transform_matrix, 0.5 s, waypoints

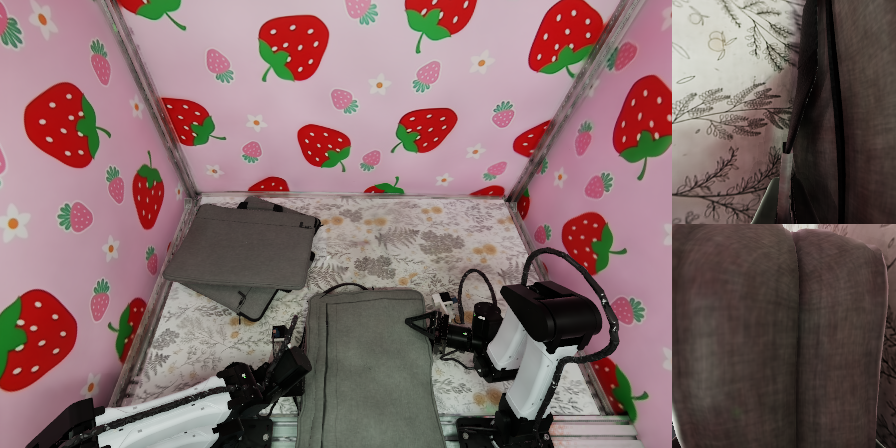R 234 -127 56, 30 93 -21, -3 -21 -98, 66. L 134 169 24, 44 -23 -86, -2 -97 25, 6. Camera -115 84 879, 65 -2 -76, -1 -100 2
right matrix: 0.954 -0.029 0.299 0.234 -0.298 -0.208 0.932 -0.127 0.035 -0.978 -0.207 0.056; gripper: 0.066
left matrix: 0.896 -0.020 0.444 0.134 0.094 -0.968 -0.234 0.169 0.435 0.251 -0.865 0.024; gripper: 0.006

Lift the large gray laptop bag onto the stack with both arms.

right matrix: 0.945 -0.007 0.328 0.245 -0.327 -0.087 0.941 -0.131 0.022 -0.996 -0.084 0.108; gripper: 0.021
left matrix: 0.881 -0.024 0.472 0.139 0.098 -0.968 -0.232 0.167 0.462 0.251 -0.851 0.079; gripper: 0.000
